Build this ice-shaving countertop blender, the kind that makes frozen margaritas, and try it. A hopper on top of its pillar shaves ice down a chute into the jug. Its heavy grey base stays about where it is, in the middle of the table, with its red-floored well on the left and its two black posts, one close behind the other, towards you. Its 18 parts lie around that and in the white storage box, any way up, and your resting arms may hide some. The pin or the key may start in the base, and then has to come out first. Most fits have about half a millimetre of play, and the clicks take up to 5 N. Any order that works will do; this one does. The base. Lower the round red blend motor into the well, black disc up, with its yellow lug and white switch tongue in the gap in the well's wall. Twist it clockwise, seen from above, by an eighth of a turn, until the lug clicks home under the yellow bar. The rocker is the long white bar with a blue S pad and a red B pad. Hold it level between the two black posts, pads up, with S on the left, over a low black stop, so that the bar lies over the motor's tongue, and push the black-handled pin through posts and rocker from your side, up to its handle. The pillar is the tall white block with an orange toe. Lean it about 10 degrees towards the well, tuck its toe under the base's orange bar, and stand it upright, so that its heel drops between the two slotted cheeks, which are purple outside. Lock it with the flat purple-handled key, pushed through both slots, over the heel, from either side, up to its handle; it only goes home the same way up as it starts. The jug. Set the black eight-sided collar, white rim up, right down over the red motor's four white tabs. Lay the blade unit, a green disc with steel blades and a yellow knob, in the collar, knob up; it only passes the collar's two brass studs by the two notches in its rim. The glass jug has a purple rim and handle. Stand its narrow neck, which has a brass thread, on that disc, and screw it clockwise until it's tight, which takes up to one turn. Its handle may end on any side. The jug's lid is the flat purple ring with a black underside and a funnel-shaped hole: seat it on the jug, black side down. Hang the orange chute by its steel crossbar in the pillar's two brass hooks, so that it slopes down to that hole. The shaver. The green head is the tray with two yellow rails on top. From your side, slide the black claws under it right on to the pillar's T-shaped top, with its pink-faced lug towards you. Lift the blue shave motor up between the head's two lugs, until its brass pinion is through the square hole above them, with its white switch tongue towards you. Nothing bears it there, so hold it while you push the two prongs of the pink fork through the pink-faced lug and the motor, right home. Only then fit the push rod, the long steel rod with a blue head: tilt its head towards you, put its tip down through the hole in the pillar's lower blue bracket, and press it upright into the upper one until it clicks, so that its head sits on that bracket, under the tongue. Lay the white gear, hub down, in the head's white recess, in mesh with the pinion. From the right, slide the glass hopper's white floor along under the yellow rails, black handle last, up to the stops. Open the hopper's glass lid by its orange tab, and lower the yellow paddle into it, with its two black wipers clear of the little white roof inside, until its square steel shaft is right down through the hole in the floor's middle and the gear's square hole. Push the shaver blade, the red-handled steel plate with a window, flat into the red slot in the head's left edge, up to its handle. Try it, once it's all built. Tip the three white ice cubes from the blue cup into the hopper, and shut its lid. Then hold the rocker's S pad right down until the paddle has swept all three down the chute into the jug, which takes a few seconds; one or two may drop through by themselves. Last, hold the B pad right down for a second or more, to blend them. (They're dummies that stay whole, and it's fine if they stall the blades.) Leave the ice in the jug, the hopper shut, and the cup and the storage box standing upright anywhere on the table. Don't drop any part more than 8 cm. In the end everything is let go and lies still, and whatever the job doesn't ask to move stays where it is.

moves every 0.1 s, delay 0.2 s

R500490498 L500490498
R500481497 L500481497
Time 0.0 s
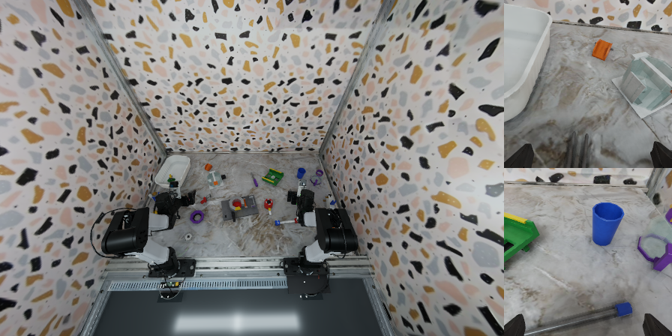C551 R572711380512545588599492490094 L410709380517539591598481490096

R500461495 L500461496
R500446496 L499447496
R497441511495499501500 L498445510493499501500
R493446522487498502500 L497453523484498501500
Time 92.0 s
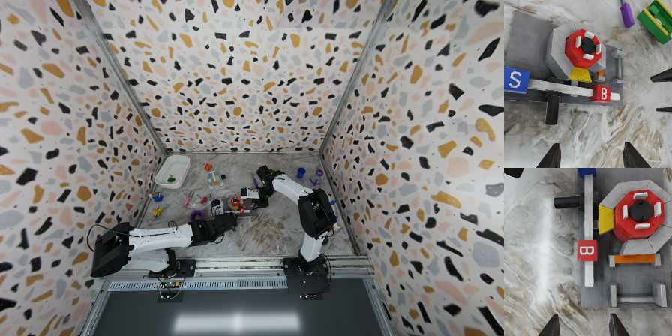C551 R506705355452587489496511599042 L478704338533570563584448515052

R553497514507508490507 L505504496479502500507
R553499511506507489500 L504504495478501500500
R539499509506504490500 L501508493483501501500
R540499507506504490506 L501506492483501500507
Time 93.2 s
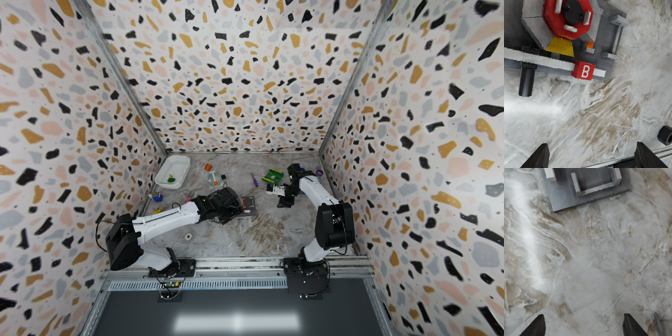C551 R542701358462592506521503598063 L485697340541587527580451534070

R543501491501505488507 L500497492482499498500
R551501487501507487500 L501492495480498496500
R541500491501505489500 L500496495484498497500
R539500488500504488500 L499496493483498497500
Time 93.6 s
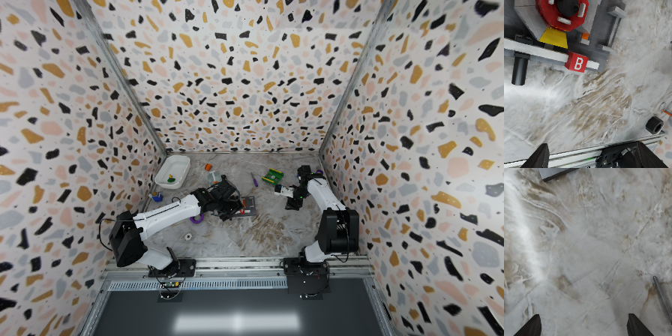C551 R553701355468594509529501596069 L486693341545587517578452540070

R541501484499505488500 L499494492481498497500
R548502478498507487500 L500489496480498495500
R539500484499505488500 L499493495484498497500
R536500481498504488500 L499493493483498496500
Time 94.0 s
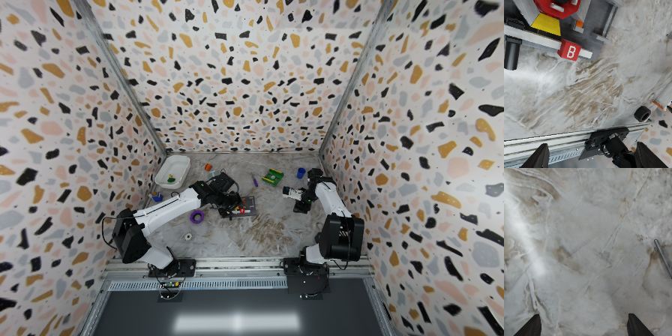C551 R563701351473596511536500593069 L487688341550586507575453546070

R537501477497505488500 L499491492481498496500
R544502470496508487500 L499486496479497494500
R535501478497505489500 L499491495483498496500
R532501475496504489500 L499491493482498495500
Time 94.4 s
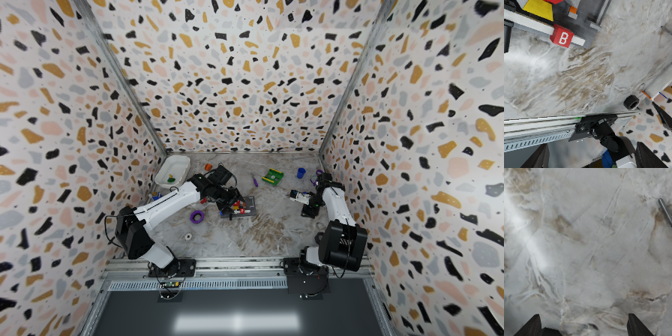C551 R572700345479597512544499590069 L487682342556583498571453553070

R533502470494505489500 L499488493481498494500
R537503462493508488500 L499482497479497492500
R530501471494505489500 L499488496483498494500
R526502469493504490500 L499487494482498494500
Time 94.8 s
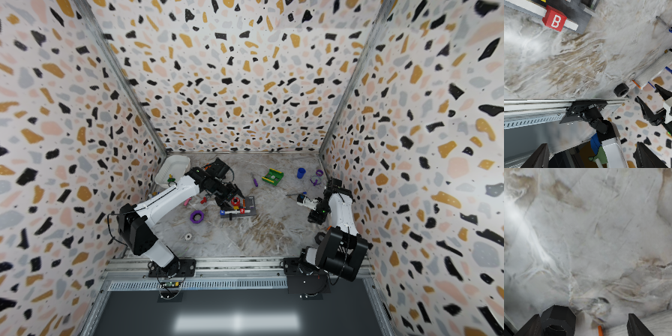C551 R580701337485598511552498585069 L487676343562578490567455559070

R526502464492505490500 L498485493481498493500
R529503456490508490500 L498479498480497492500
R523501466492504490500 L498486497483497494500
R519510469491503491500 L498480497480497492500
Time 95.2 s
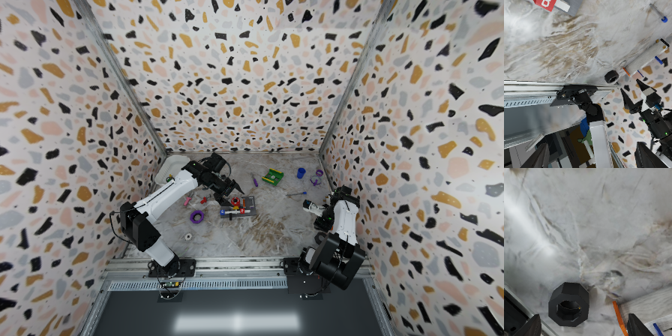C551 R586701328490599509560499580069 L487670344568572484562456565070

R516519470491502492500 L496475498477497489500
R515518474492502493500 L497477500479497490500
R516515486495500492500 L496478499480497490500
R516512495497499492500 L497480495480498491500
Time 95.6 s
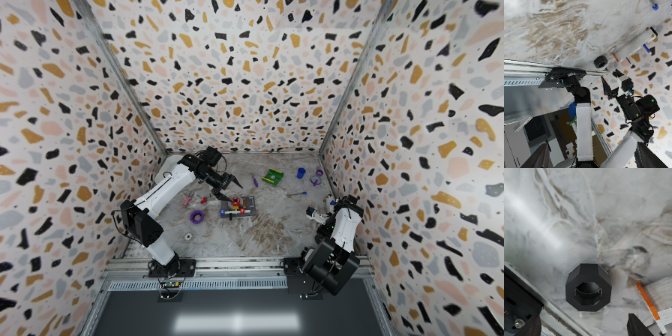C551 R588705318492600504565502576069 L486662347575563479556457571070

R515513497497499493500 L497480498481497491500
R515511497497499493500 L497482499483497492500
R515508498497499493500 L499489498485498494500
R514504497497499493500 L499491498486499495500
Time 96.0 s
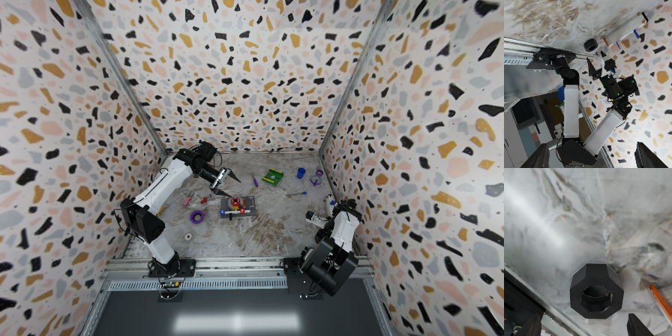C551 R588710317493600503565502576069 L485654348581553475550459576070

R513502497497499494500 L499493499486499496500
R513501496496499494500 L498493500486498496500
R512501495496499494500 L498494500487498496500
R512501495496499494500 L498493500487498496500
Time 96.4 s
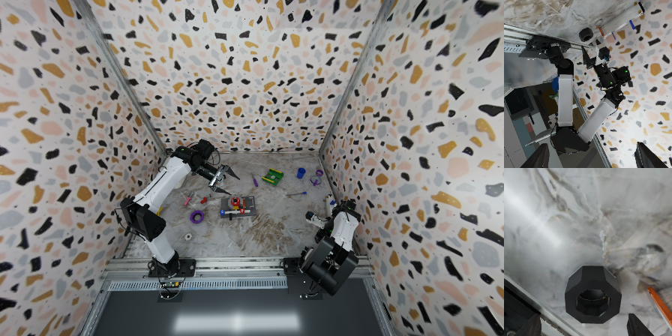C551 R589711317494600504565501576069 L484650348584548473548461579070

R512501495496499495500 L499493501488498496500
R511501495496499495500 L500495501488499497500
R511501495496499495500 L500499499489499498500
R511500495496499495500 L500501499490499499500
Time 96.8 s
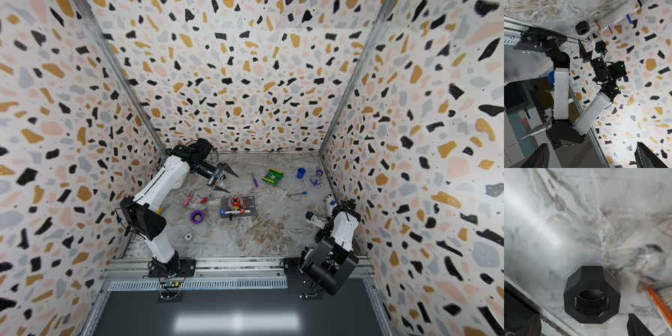C551 R589711317494600504565501576069 L484648349585544473545462580070

R511500495496499495500 L500502499490499499500
R511500495496499495500 L500503499490499499500
R511500495496499495500 L500503499491499499500
R511500495496499495500 L500503499491499499500
R510500496496499495500 L499503499491499499500
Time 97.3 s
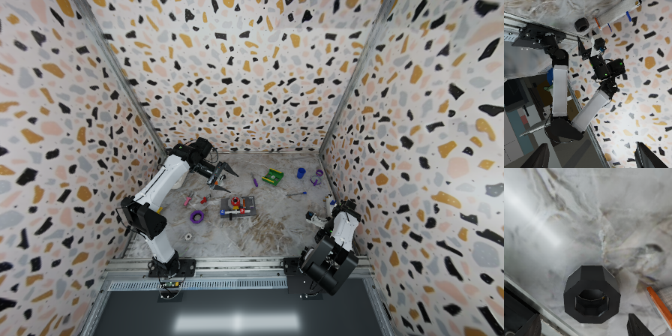C551 R589711317495600504565501576069 L484647349586543472545462581070

R508499498498499496500 L499503499491499499500
R506499499499500497500 L499503499491499499500
R504499500 L500503499491499500500
R503498501 L500503499491499500500
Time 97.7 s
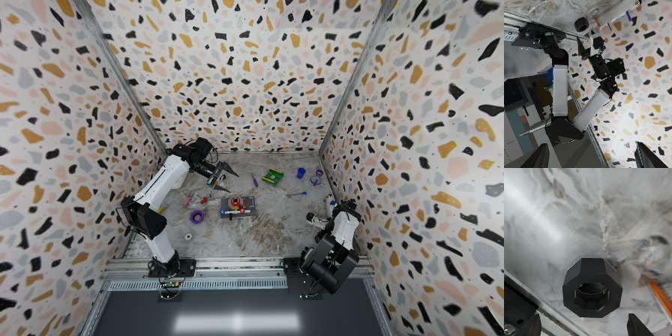C551 R591712316497600500564502576069 L484647349586543472545462581070

R503498501 L500503499491499499500
R503498501 L500503499491499499500
R503498501 L500504499491499499500
R502498501 L500504499491499500500
R502499501 L499504498491499500500
R502499501 L499504498491499500500
R502499501 L500504499491499500500
R502498501 L500504499491499500500
R502498501 L500504499491499500500
R502498501 L500504499491499500500
R502498501 L500504499491499499500
R502499501 L500504499492500499500
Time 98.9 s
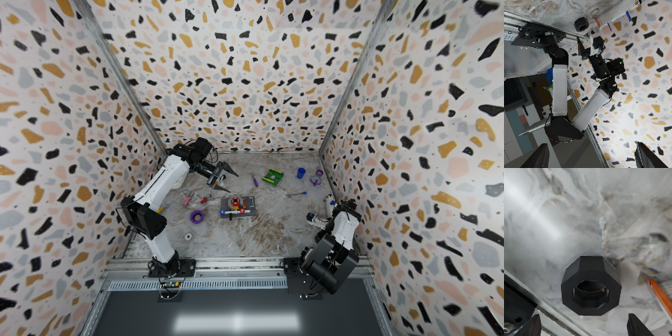C551 R592712316498600500564501576069 L484647349586543472545463581070

R502499501 L500504499494500500500
R502498501 L500504500495500500500
R502499501 L499502500496500500500
R502498501 L499502500496500500500
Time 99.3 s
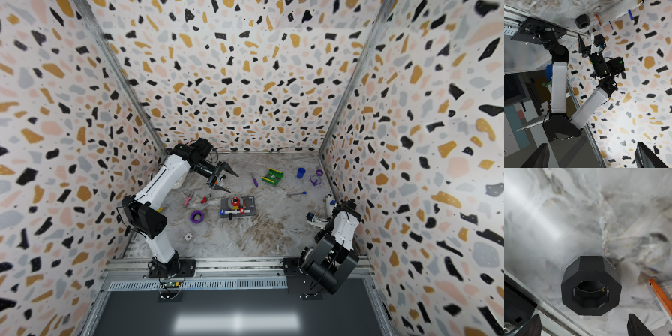C551 R592712316498600500564501576069 L484647349586541471544466583070

R502498501 L500502500496500500500
R501499501
R502507502
R503514503501501498500
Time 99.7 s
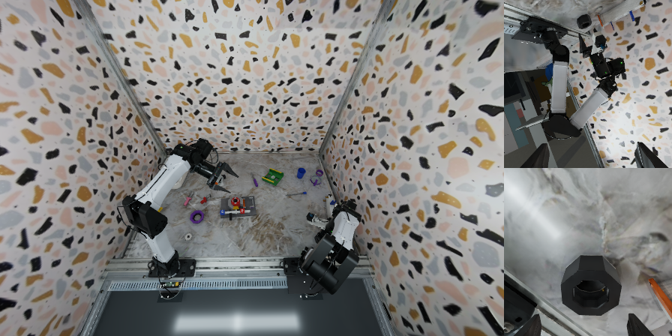C551 R592712316498600500564501576069 L484648349586541470544467583070

R503519503
R502515501
R503512502
R502511502
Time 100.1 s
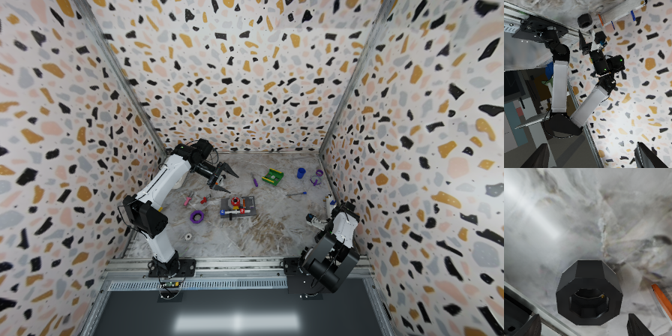C551 R592715316499600500564501576069 L484648349586541470545469584070

R501512501
R500512500
R501508500
R500508500
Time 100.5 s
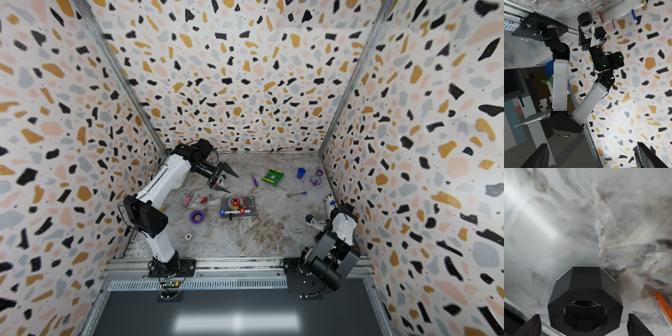C551 R593718316500600501564500576069 L484648348586540469544469584070

R500509500
R499511499
R499508499
R500505500
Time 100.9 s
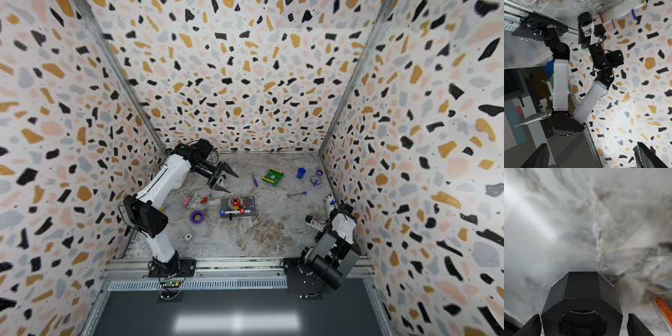C551 R593720317500600501564499576069 L484648348586540469544469584070

R500503500
R499503499
R499503498
R498502498
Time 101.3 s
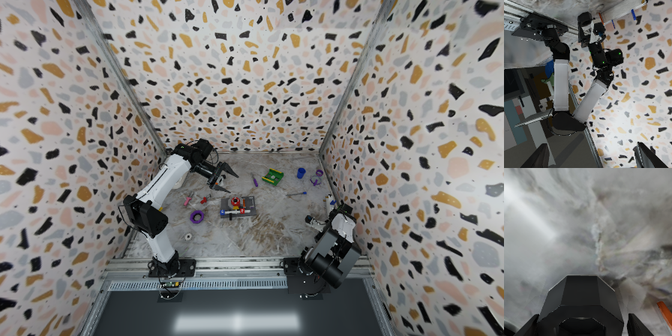C551 R593721317500600501564499576069 L484648349586540469544469584070

R498503498
R498503498
R498503498
R498503498
R498502497
R498502498
R499501498
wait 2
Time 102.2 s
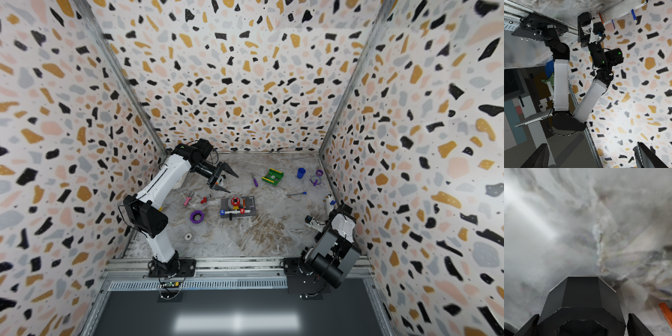C551 R593722317500600501565499576069 L484648349586540469544469584070

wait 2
R499501499500501500460
R500500500500501500460
R500500500501501500460
R500500500501501499460
R500500500501500499460
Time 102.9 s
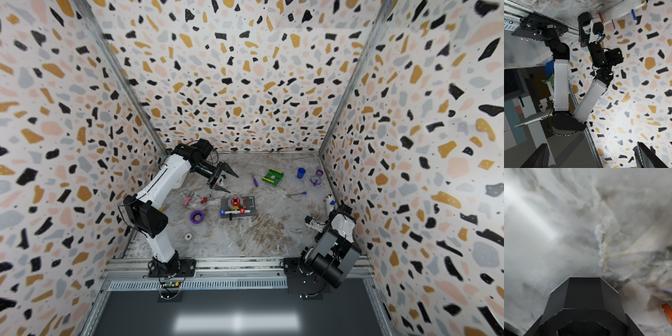C551 R593722316500600501565499576058 L484648349586540469544469584070

hold
hold
hold
hold
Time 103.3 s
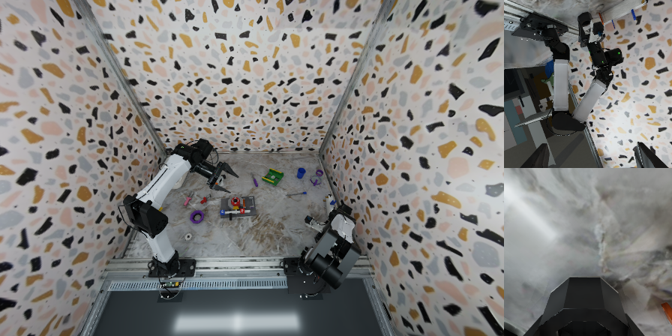C551 R593722316500600501565499576058 L484648349586540469544469584070

R500491500 L507503497
R500481500 L513506495
R500469500 L520510492
R502459502 L525509488
R501452503 L519501490503500499500
